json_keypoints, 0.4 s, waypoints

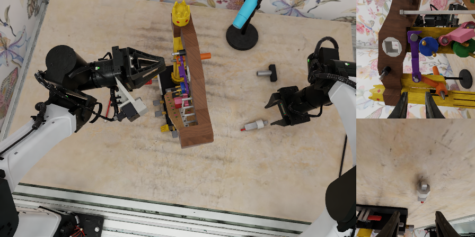R 384 -243 73, -12 37 -92, -92 -38 -4, 47. L 400 76 279, 28 -96 4, 1 -4 -100, 23. Camera 159 1 764, 25 4 -97, 13 -99 -1
{"right": {"points": [397.9, -287.1, 183.3, 415.1, -229.7, 74.0, 352.9, -255.5, 71.4]}, "left": {"points": [366.0, 190.9, 273.9, 400.2, 75.0, 257.6, 399.7, 76.9, 300.8]}}

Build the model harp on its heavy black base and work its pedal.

{"right": {"points": [395.3, -290.1, 175.9, 409.0, -235.0, 64.9, 346.3, -260.8, 65.1]}, "left": {"points": [366.0, 190.9, 274.0, 400.1, 75.0, 258.0, 399.6, 76.9, 300.6]}}
